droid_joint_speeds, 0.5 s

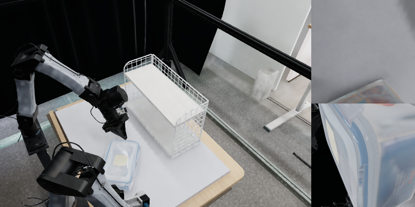R joints -52 105 42 -77 -54 -49, 182 -240 80, 36 85 -38, -26 -30 -92, 1. L joints -32 105 62 -18 19 -87, 329 -40 56, 21 -52 -83, 70 -50 50, 0. Camera 64 -687 901, 40 61 -69, 84 -54 0

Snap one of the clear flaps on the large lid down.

[0.00, 0.00, 0.00, 0.00, 0.00, 0.00, 1.00, -0.08, -0.01, -0.02, 0.03, -0.05, -0.08, 1.00]
